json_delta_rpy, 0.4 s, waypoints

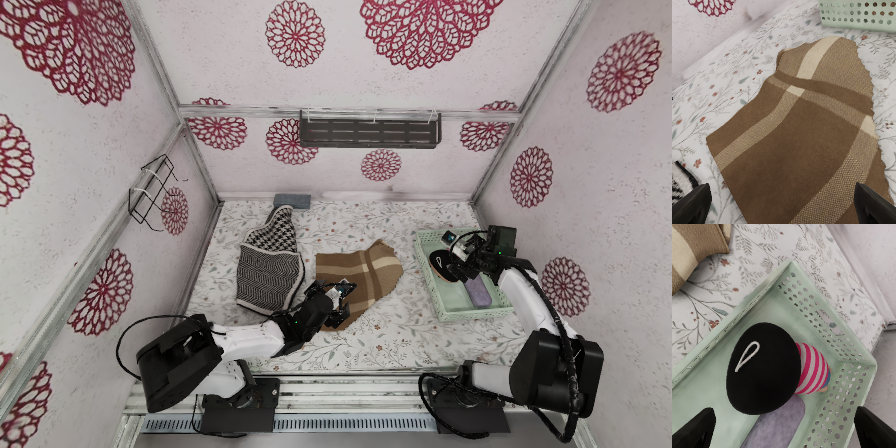R 352 -340 171, 65 8 -75, 62 -63 47, 92. L 250 54 110, 77 -43 -47, -61 -72 -34, 92. Camera -131 63 902, 64 -1 -77, 0 -100 2

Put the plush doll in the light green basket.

{"right": {"position": {"x": -0.8, "y": 0.7, "z": -0.1}, "rotation": {"roll": 0.3, "pitch": 0.7, "yaw": 0.0}, "grip": 1.00}, "left": {"position": {"x": 0.0, "y": 0.0, "z": 0.1}, "rotation": {"roll": -0.1, "pitch": -0.1, "yaw": 0.0}, "grip": 1.00}}
